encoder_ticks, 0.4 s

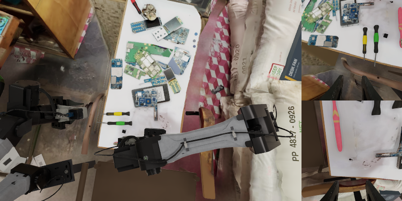R joints 90 120 100 -77 11 17, 32 -26 94, 19 -12 -98, 94 -26 21, 43. L joints -26 66 38 -33 35 71, 192 200 125, 11 -69 -72, -94 17 -30, 31. Camera 10 2 829, 22 -6 -97, -23 -97 1
3070,3416,3183,1177,2172,2237,43,1749,2802,2482,1672,2441,2861,31

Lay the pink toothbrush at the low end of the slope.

3081,3389,3187,1172,2176,2250,44,1750,2794,2506,1663,2452,2863,32
